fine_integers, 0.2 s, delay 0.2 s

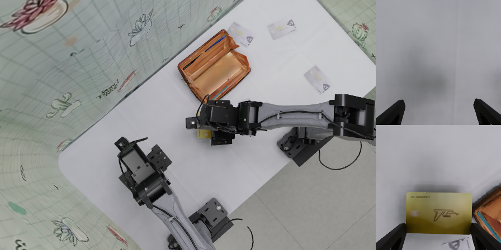R 213 -11 56, 24 25 -94, 80 -61 4, 86. L 251 226 120, 30 3 -96, 1 -100 -3, 91. Camera 173 115 1280, 7 -5 -100, -65 -76 0
21307,-1116,5599,-26639,-13308,-4986,8562,25084,22574,12024,-30797,-148,-4651,9141

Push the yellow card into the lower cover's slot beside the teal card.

17079,-11102,6952,-29737,-3854,-8017,7898,24148,22435,11721,-31124,39,-4064,9154
